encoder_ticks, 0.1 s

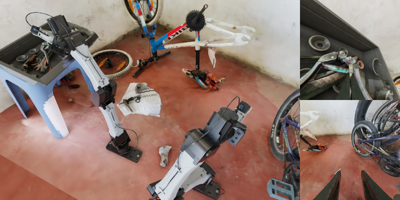R joints -28 30 83 -74 -1 0, 106 -260 393, 84 -41 -35, -44 -90 -1, 45. L joints 73 104 149 -68 2 -41, 137 627 491, 30 87 -39, 79 0 61, 4. Camera -431 -162 983, 62 30 -72, 43 -90 -1
1735,2385,2990,1210,2033,2048,45,2874,3236,3746,1274,2066,1581,4

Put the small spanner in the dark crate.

1721,2398,2988,1198,2044,2047,45,2876,3241,3758,1270,2051,1581,0
